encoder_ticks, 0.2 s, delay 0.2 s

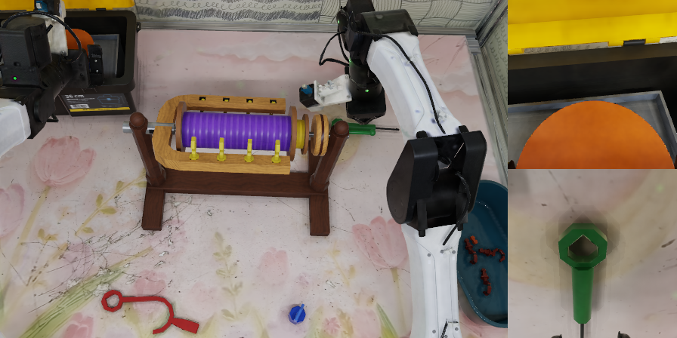R joints 9 144 138 -81 12 -80, 494 -260 60, 5 -21 -98, 100 -2 6, 30. L joints -4 113 78 3 -2 0, 564 279 136, 84 -2 -54, -3 -100 -1, 87. Camera -3 -11 843, 43 -4 -90, -1 -100 4
2146,3684,3614,1121,2189,1138,30,2005,3330,2938,2078,2022,2052,87

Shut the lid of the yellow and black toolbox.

2146,3684,3614,1121,2189,1138,30,2004,3161,2855,1994,2019,2037,88
